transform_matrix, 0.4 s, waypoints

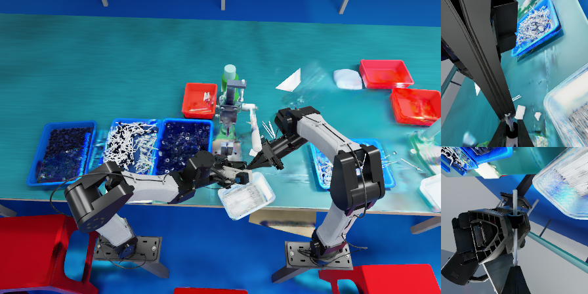R 220 -75 158, -40 80 -44, -56 -60 -57, 2. L 246 -58 120, 45 -84 -30, -71 -14 -69, 13. Camera -165 14 904, 52 1 -85, 3 -100 1
right matrix: 0.725 -0.563 -0.398 0.220 -0.022 -0.596 0.803 -0.075 -0.689 -0.573 -0.444 0.158; gripper: 0.002
left matrix: -0.541 -0.708 0.453 0.246 -0.525 -0.136 -0.840 -0.058 0.657 -0.692 -0.298 0.120; gripper: 0.013

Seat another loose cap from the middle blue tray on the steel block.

right matrix: 0.749 -0.543 -0.381 0.231 -0.014 -0.587 0.810 -0.076 -0.663 -0.601 -0.447 0.154; gripper: 0.000
left matrix: -0.637 -0.702 0.320 0.249 -0.310 -0.148 -0.939 -0.059 0.706 -0.697 -0.123 0.124; gripper: 0.010
